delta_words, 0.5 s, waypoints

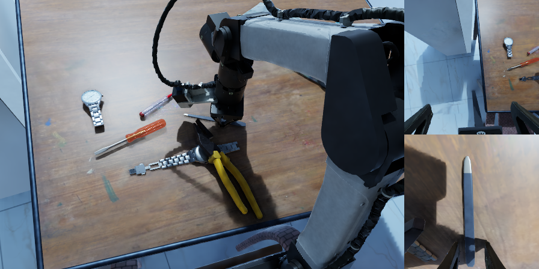R 135 553 331, 9 100 -3, 10 2 99, 32. L -294 258 136, -12 88 46, 97 0 25, 93. Camera 568, 14 88 45, 99 -15 0

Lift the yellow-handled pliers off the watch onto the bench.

R right 2 up 6 away 2 tipright 1 open 1
